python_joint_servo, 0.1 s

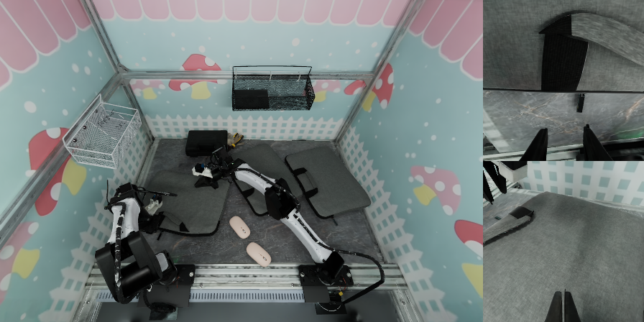R joints 43 159 143 -31 -56 -41, 364 232 81, -29 86 -41, 95 31 -3, 0. L joints 29 70 44 -63 -1 43, 155 395 75, 1 2 -100, -22 -98 -2, 33. Camera -141 42 896, 63 -2 -78, 0 -100 2
right.servo_j([0.758, 2.773, 2.488, -0.542, -0.972, -0.712])
right.gripper.move(0.000)
left.servo_j([0.510, 1.228, 0.771, -1.100, -0.013, 0.751])
left.gripper.move(0.033)

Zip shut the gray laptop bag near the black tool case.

right.servo_j([0.757, 2.761, 2.463, -0.510, -0.985, -0.701])
left.servo_j([0.514, 1.228, 0.772, -1.116, -0.010, 0.765])
left.gripper.move(0.032)
